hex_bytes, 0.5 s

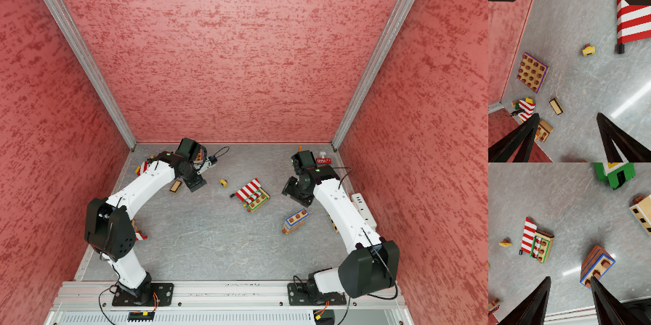R 198 716 422, -6 95 31, 87 20 -45, 57. L -194 734 523, 5 90 44, 54 35 -77, 83. Camera 893, 1 77 63, 100 -1 0

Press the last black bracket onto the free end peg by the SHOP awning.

8297888638F090A60C6256E571594D745620BDC00C
